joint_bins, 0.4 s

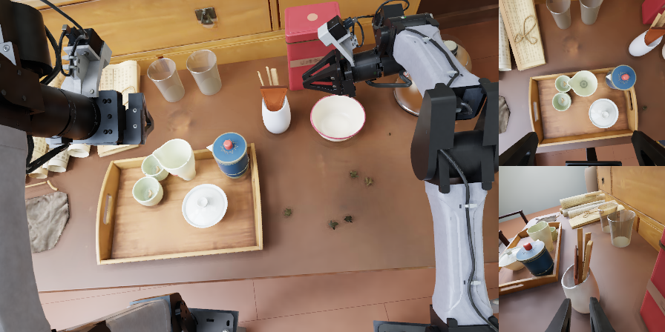R joints 6 147 130 -64 -77 -68, 493 -11 136, -6 97 -22, 97 1 -22, 20. L joints 12 76 99 -85 7 10, 273 274 313, 46 -1 -89, 1 -100 2, 92. Camera 5 -4 714, 44 16 -89, 7 -99 -15

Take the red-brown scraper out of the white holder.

135 122 106 159 123 142 54 128 128 128 128 128 128 255
